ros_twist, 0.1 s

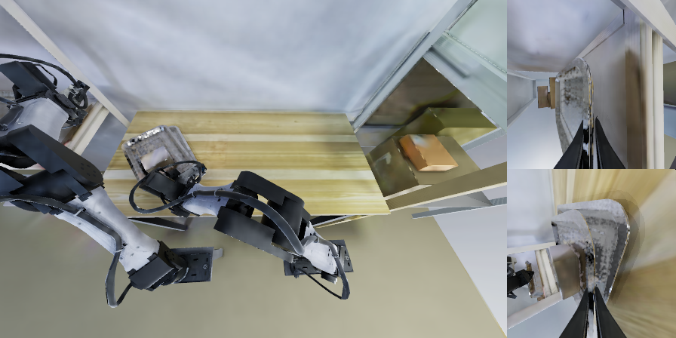R 305 290 54, 66 50 -56, -45 -33 -83, 7. L 507 663 195, 45 76 -48, -5 -51 -86, 11. Camera 56 3 567, 47 -5 -88, -5 -100 3

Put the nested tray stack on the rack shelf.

right_twist: {linear: {x: 0.000, y: -0.004, z: -0.002}, angular: {x: 0.00, y: 0.00, z: 0.00}}
right_gripper: {position: 0.000}
left_twist: {linear: {x: 0.010, y: -0.003, z: -0.011}, angular: {x: -0.02, y: 0.01, z: -0.05}}
left_gripper: {position: 0.000}
